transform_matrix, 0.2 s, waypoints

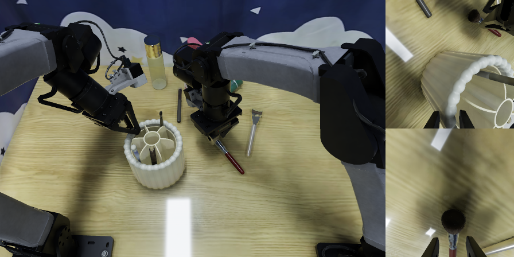R 272 -8 36, -9 -7 -99, 60 -80 0, 32. L 240 183 117, -8 -54 -84, -50 -70 50, 24. Camera -73 36 616, 53 2 -85, 3 -100 -1
right matrix: 0.791 0.604 -0.092 0.272 0.601 -0.797 -0.066 -0.008 -0.113 -0.003 -0.994 0.036; gripper: 0.032
left matrix: 0.860 -0.503 -0.084 0.240 -0.464 -0.705 -0.536 0.183 0.210 0.500 -0.840 0.117; gripper: 0.024

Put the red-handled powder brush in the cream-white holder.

right matrix: 0.799 0.596 -0.078 0.274 0.594 -0.803 -0.043 -0.008 -0.089 -0.012 -0.996 0.012; gripper: 0.033
left matrix: 0.862 -0.497 -0.096 0.240 -0.468 -0.709 -0.527 0.183 0.194 0.500 -0.844 0.115; gripper: 0.020
